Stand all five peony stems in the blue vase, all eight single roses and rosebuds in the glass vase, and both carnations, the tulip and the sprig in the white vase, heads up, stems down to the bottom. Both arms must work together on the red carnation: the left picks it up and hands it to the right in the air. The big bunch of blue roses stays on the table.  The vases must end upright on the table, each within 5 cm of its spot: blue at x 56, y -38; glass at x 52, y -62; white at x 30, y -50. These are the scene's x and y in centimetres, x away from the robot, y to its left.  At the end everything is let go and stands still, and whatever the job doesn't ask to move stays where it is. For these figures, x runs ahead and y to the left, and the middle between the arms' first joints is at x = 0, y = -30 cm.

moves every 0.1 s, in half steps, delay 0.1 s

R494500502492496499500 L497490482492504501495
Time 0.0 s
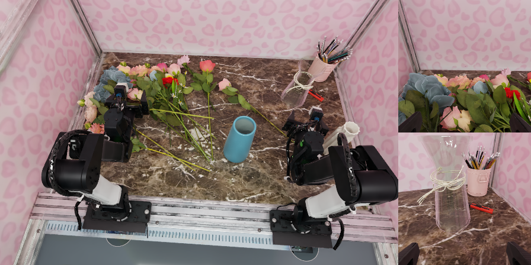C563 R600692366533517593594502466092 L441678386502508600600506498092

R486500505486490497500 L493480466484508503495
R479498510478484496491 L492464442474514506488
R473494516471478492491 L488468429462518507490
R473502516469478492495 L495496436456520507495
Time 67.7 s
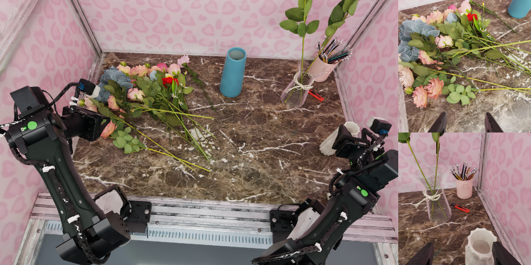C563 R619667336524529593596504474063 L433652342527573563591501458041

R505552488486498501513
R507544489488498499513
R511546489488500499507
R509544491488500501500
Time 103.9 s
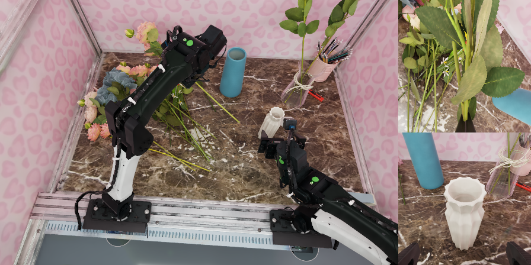C563 R567684345506542590600500493091 L492659389481583553573476564000

L533382544559532513500
L535382541561534513500
L537378539561534511500
L537372539563534511500
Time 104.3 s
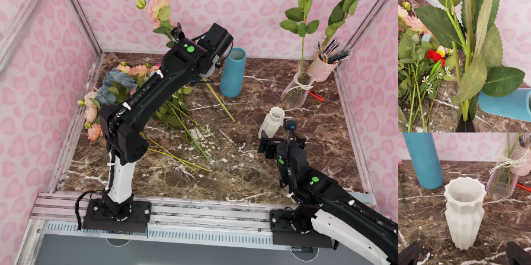C563 R567684345506542590600500493091 L498650393485568571585472545000

L539362539565534507500
L539360537565534507500
L541358535565534507500
L543354533565534507500
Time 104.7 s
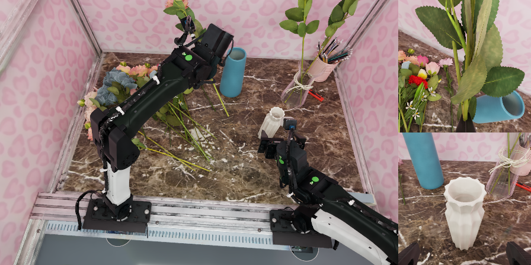C563 R567684345506542590600500493091 L504639398496549587594474519000

L542352529567534507500
L544348523567536505500
L544346519567540505500
L541340515566542503500
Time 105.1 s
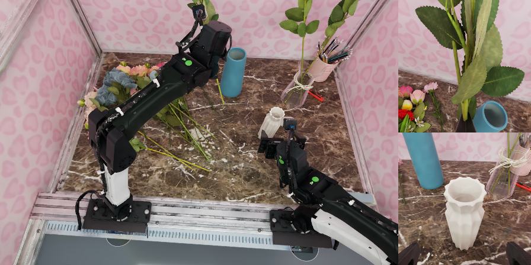C563 R567684345506542590600500493091 L510630403505532595598480501000

L539338511566542503500
L537338509566542503500
L533342511569540505500
L535344511569540505500
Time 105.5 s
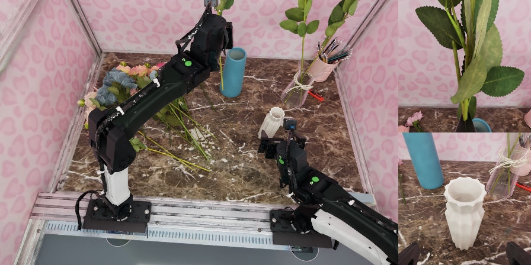C563 R567684345506542590600500493091 L518616406524511596597490477000

L552352518567540505500
L566366525563538507500
L576398528550530504500
L578428528538522501500
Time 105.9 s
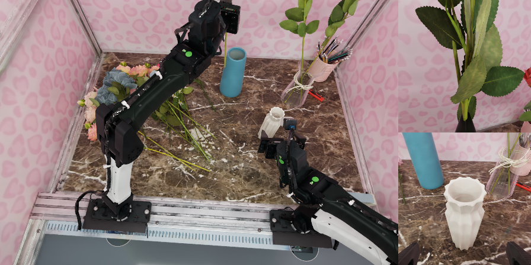C563 R567684345506542590600500493091 L526604411537493593593500462000

L564460519528514498500
L551484512522510498500
L530508502516508499500
L520512494516508497500
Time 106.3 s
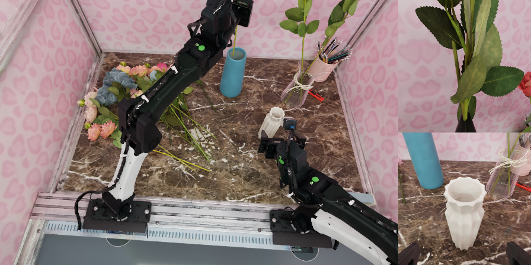C563 R567684345506542590600500493092 L536605418541489590591505459000

L510518493516508495500
L506516496515508493500
L501500492517508489500
L497488492519508486500
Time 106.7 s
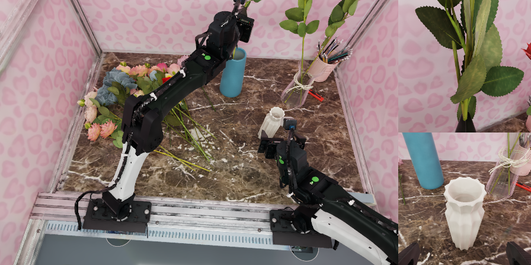C563 R567684345506542590600500493092 L539623421542497591590508458000

L495464488521508484500
L495474490517508487500
L499484492515508487500
L500486494515506487500
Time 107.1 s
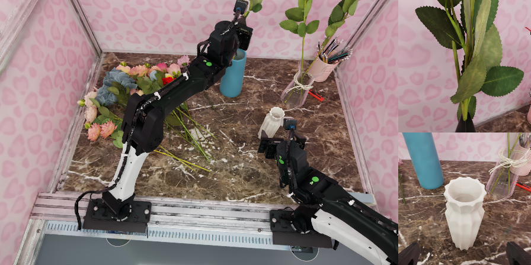C563 R567684345506542590600500493092 L540631421543500590590508457000

L502498496513506487500
L502508500511506487500
L502510504511506487500
L505528508507506489500
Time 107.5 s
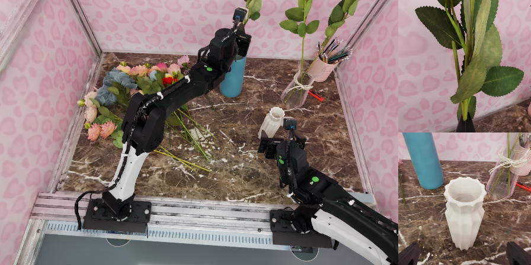C563 R567684345506542590600500493092 L540638421543502590590508457000

L507534510507506491500
L507534508507506491500
L509526507507508491500
L506516506509508489500
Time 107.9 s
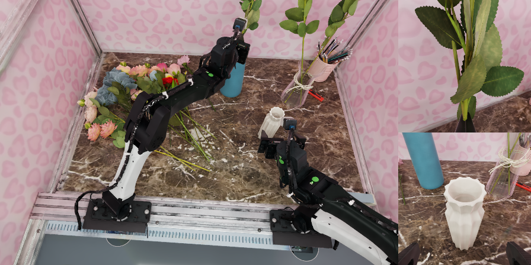C563 R567684345506542590600500493092 L541649423543507590590508457000

L504506504509508489500
L502500504509506489500
L502496504509506489500
L502490504511506491500
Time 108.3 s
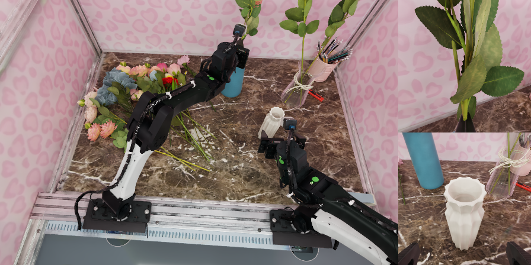C563 R567684345506542590600500493092 L542655423543509590590507456000

L502490504511506491500
L500492504511506491500
L500494504509506491500
L500494506509506491500
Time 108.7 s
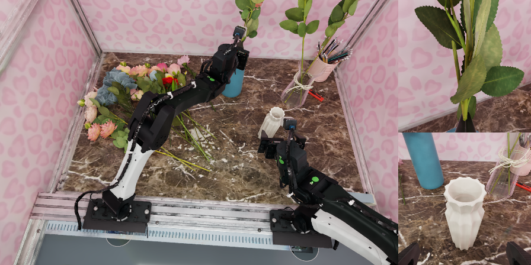C563 R567684345506542590600500493092 L542657423543510590590507456000

L500490504509506491500
L500486504511506491500
L500486504511506491500
L500484504511506491500
L500486504509506491500
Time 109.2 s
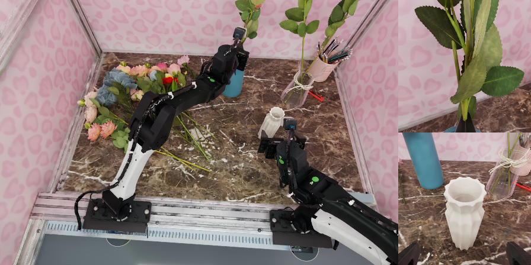C563 R567684345506542590600500493092 L542658423543510590590507456000

L500486504509506491500
L498486504509504491500
L498486504508504493500
L498488502506502494500
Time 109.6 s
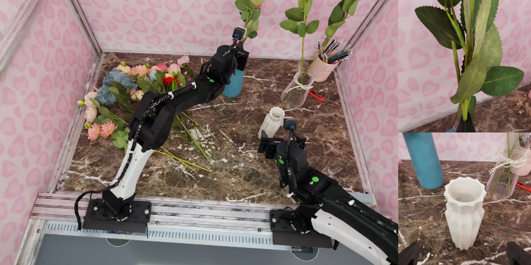C563 R567684345506542590600500493092 L542657424545507589589506454000

L500490500504500496500
L500490500
L500492500
L500492500
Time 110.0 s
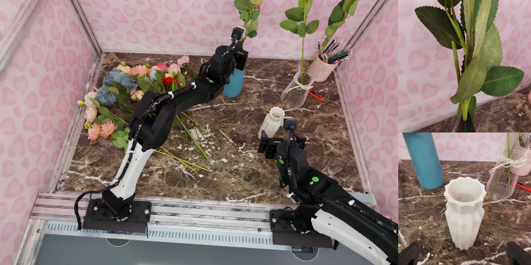C563 R567684345506542590600500493092 L542657424546505589589506454000

L500492498
L500492498
L500492498
L500492500
L500492500
L500494498
L500492498
L500494498
L500494498
L500494498
L500494498
L500494500
L500494500
L500494500502500500532
L500494500502500500532
L500494500502500500520
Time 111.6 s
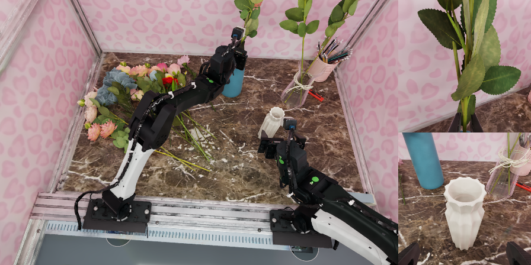C563 R567684345506542590600500493092 L542657424546505589589505454021

hold
hold
hold
L493494487
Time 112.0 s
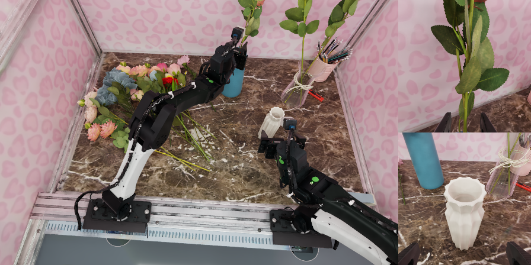C563 R567684345506542590600500493092 L542657424546504589589505454031

L486492473
L472488450
L461474435
L460464427
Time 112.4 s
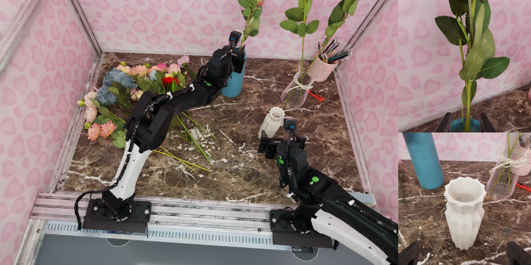C563 R567684345506542590600500493092 L539659421545506589589506454031

L468454430506502496500
L475454440506502494500
L478462452506500496500
L481472459
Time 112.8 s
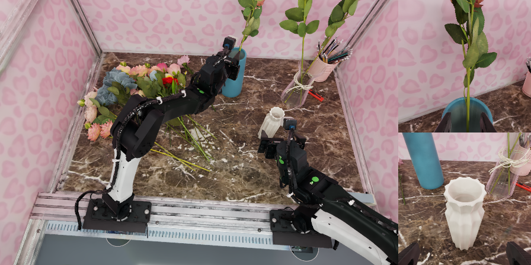C563 R567684345506542590600500493092 L534655411546506589589506454031

L483480465
L487482467
L488482471
L490482477
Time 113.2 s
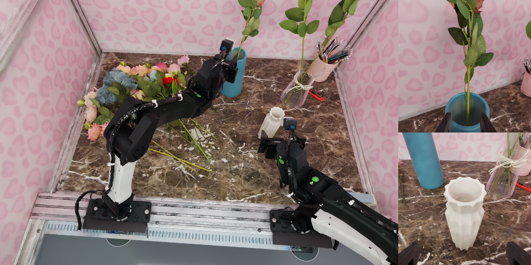C563 R567684345506542590600500493092 L532654407545505589589506455031

L490482477
L490482477
L488484473
L490482477
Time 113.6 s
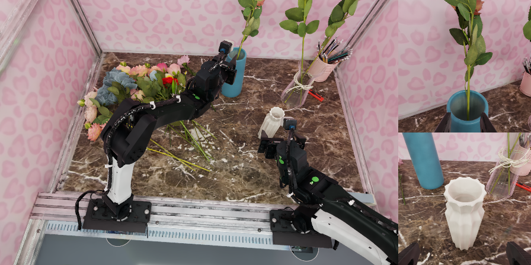C563 R567684345506542590600500493092 L531654405545505589589506455031

L492482481
L495484486
L497488486
L497490488
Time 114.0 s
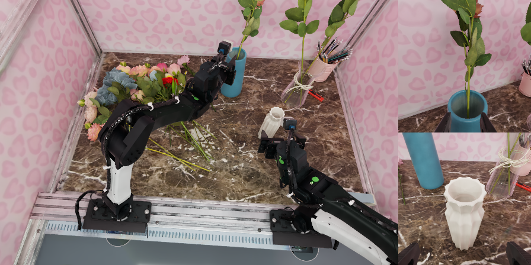C563 R567684345506542590600500493092 L530653404545504589589506455031

L497490488
L497490490
L498492494
L500498496
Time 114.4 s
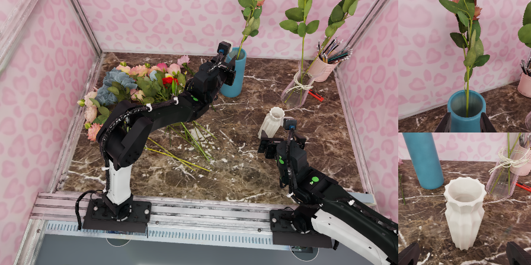C563 R567684345506542590600500493092 L530651403545504589589506455031

hold
L500504500
hold
hold
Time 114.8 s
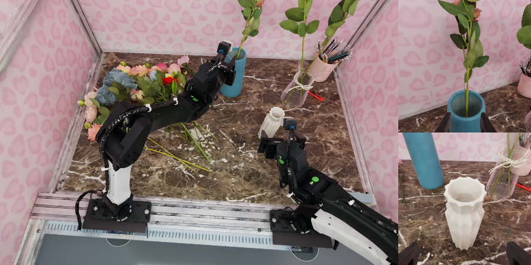C563 R567684345506542590600500493092 L530651402545504589589506455031

hold
L481506491492496501500
L465512483484490499500
L442518470474484500500
L427520466468478500500
L433526469468480500500
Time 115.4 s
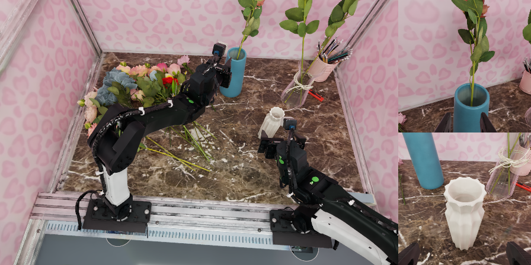C563 R567684345506542590600500493092 L523651398540510591591502459031

L431540469464478503500
L427554468458476503500
L433558469460478505500
L427554466460478505500
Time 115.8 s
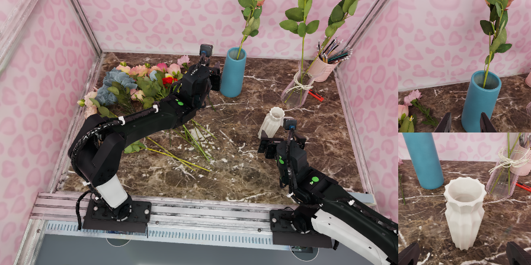C563 R567684345506542590600500493092 L513652393531523592595496469031

L421554464458476505500
L425554468460478505500
L423554464458476505500
L413558463456474507500
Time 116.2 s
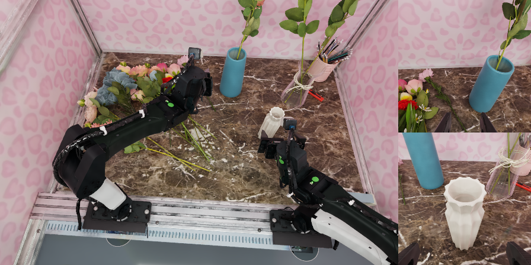C563 R567684345506542590600500493092 L505654387525534591597491476031

L417558466460474507500
L413554465458474507500
L409554461458472507500
L417550462460474507500
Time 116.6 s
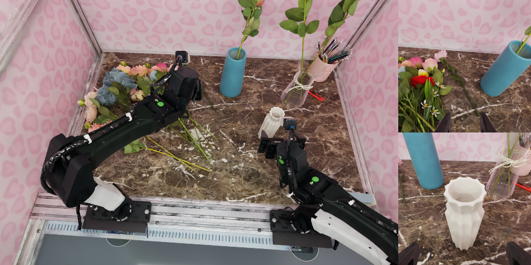C563 R567684345506542590600500493092 L494658382516549586599489488031

L415542459460474505500
L412538457460474505500
L421530462464476503500
L420526458462476503500
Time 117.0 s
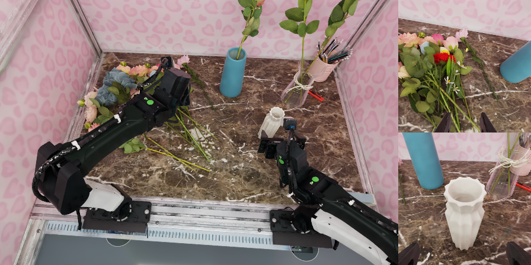C563 R567684345506542590600500493092 L482664376505563578599490502031

L420526454460476501500
L426524456462478501500
L424526452462478501500
L422528446460478501500
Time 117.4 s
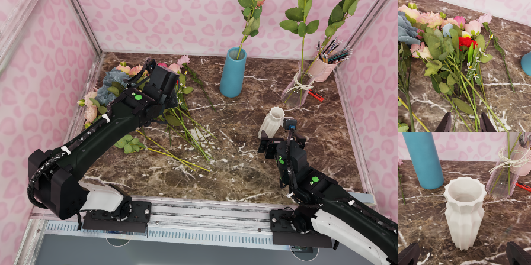C563 R567684345506542590600500493092 L471666372497574567599491514031

L428524451462480503500
L426524450460478501500
L424526446460478501500
L430524449462480501500
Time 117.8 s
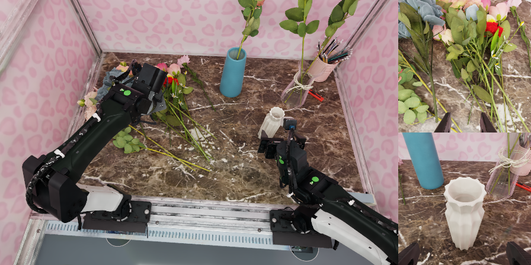C563 R567684345506542590600500493092 L460670366490583555596494526031

L432538453462480501500
L437552459462480501500
L441556464464482501500
L460570477468488502500
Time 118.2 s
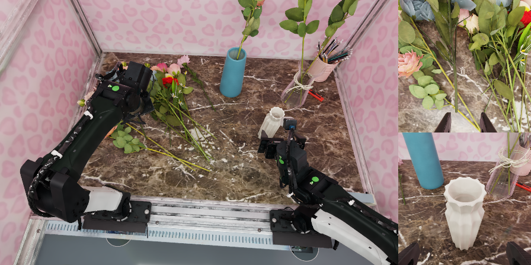C563 R567684345506542590600500493092 L450673362486589542593497537031

L481576487474494502500
L492574497478498504500
L494562504484498501500
L493548509490498501500
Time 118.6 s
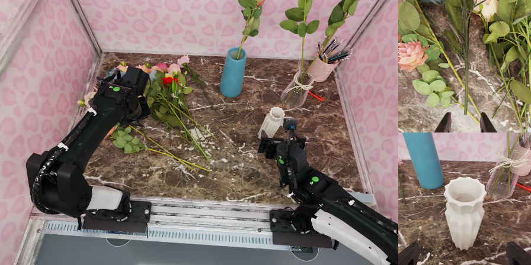C563 R567684345506542590600500493092 L447683361484593533591501540031

L492538505490498503500
L494534502490498503500
L494534502490500503500
L492538501488500503500
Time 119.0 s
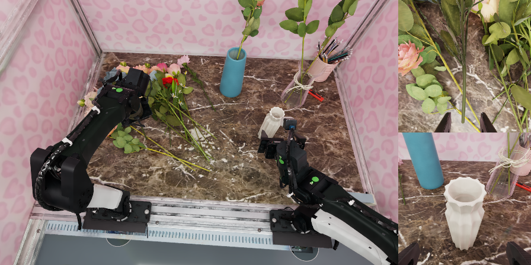C563 R567684345506542590600500493092 L447685363485593535591500541031

L492540499488498503500
L492538499488498503500
L492534497488498503500
L492528495488498503500
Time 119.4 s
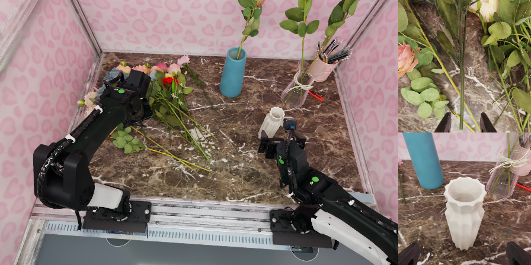C563 R567684345506542590600500493092 L447688364485593535591500541031

L491526493488498503500
L491524491486498503500
L489524489486498503500
L489524489486498503500
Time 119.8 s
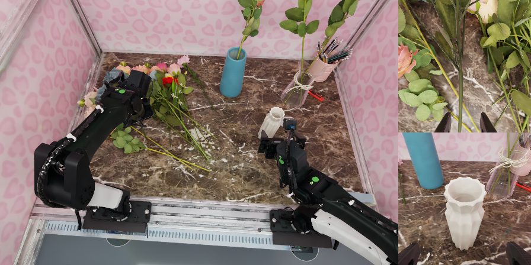C563 R567684345506542590600500493092 L447689364485592535591499540031

L489522489486498503500
L491520489488500503500
L495512488490500503500
L497506490494500502500
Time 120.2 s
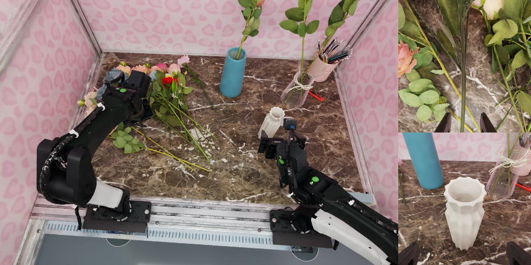C563 R567684345506542590600500493092 L446691364484594532591501541031

L497504492
hold
hold
hold
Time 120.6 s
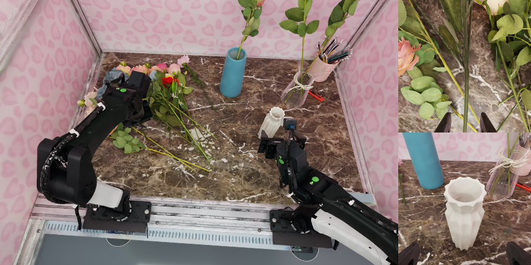C563 R567684345506542590600500493092 L446692363484594530591503541031

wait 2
L496512506
L495524512
L491538519
L492540525
L494534529506500498500
